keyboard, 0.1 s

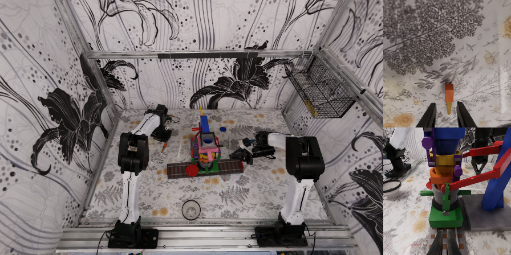R 193 785 465, -97 22 -7, -7 2 100, 7. L -166 849 607, 3 99 13, 94 1 -33, 26. Camera 897, -1 77 64, 100 1 0

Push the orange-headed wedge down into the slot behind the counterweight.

R> x1 L> f3
